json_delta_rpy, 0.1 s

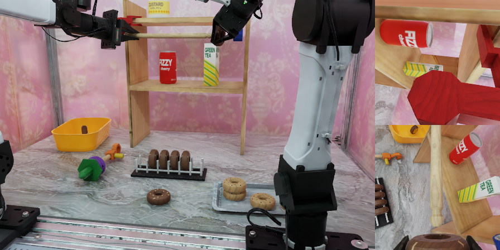R 336 -132 379, 58 54 -61, 81 -31 50, 55. L 425 122 378, 76 -63 -16, 16 -7 99, 13. Camera -508 -185 358, 96 15 -25, 16 -99 0

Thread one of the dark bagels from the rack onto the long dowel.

{"right": {"position": {"x": 1.0, "y": 5.3, "z": 1.0}, "grip": 0.45}, "left": {"grip": 0.00}}
